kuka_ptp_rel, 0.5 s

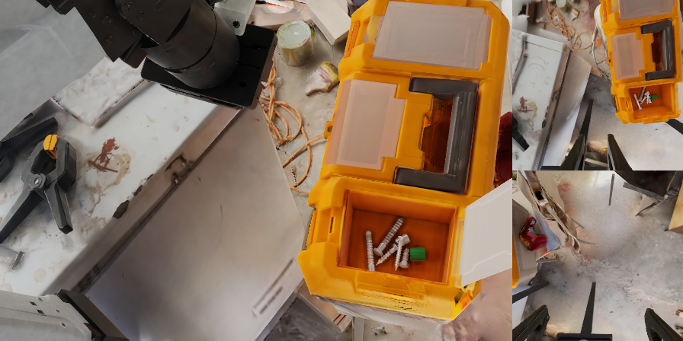R joints -13 77 98 -84 -6 -11, 276 -355 314, 47 -1 -88, -1 -100 0, 93. L joints -19 79 81 -74 -7 -19, 279 237 224, 33 1 -94, 2 -100 0, 23. Camera 5 13 713, 35 31 -88, 40 -90 -16

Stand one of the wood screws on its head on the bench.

L: PTP_REL {A1 -8.67, A2 6.18, A3 -2.77, A4 4.91, A5 -1.52, A6 -9.98}
L: GRIP(22.1)
